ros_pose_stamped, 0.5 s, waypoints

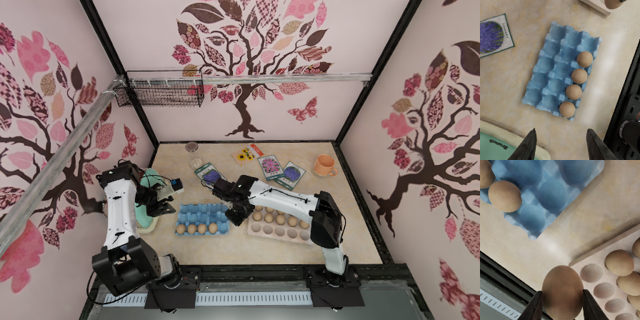R 189 51 132, 3 6 -100, 71 -70 -2, 38. L 209 307 219, 17 -44 -88, -93 -36 1, 50. Camera -131 43 888, 64 0 -77, -1 -100 -1
right_pose: {position: {x: 0.1885, y: 0.0506, z: 0.1323}, orientation: {x: -0.922, y: -0.386, z: -0.024, w: 0.022}}
right_gripper: {position: 0.0377}
left_pose: {position: {x: 0.2092, y: 0.3069, z: 0.2186}, orientation: {x: 0.801, y: -0.547, z: 0.200, w: 0.140}}
left_gripper: {position: 0.0496}

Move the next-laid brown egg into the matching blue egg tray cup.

right_pose: {position: {x: 0.1899, y: 0.1076, z: 0.1241}, orientation: {x: -0.923, y: -0.382, z: -0.036, w: 0.035}}
right_gripper: {position: 0.0329}
left_pose: {position: {x: 0.2092, y: 0.3067, z: 0.2186}, orientation: {x: 0.801, y: -0.547, z: 0.200, w: 0.141}}
left_gripper: {position: 0.0488}
